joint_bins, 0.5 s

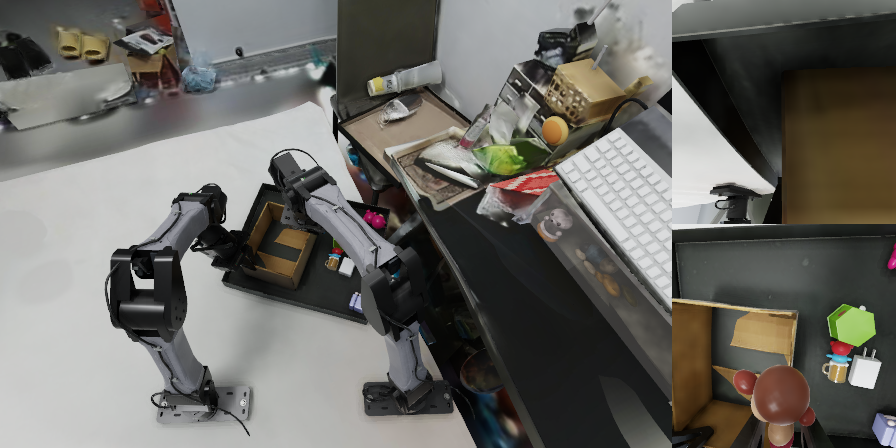R joints 34 114 108 -69 8 47, 378 -6 163, 28 3 -96, -24 -96 -10, 26. L joints -3 109 78 -67 29 -69, 309 138 75, -15 -46 -87, 93 -37 3, 3. Camera -85 -50 945, 51 -3 -86, -3 -100 2

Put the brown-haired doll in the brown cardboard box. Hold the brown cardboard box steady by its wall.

145 158 148 128 135 156 0 128 128 128 128 128 128 0
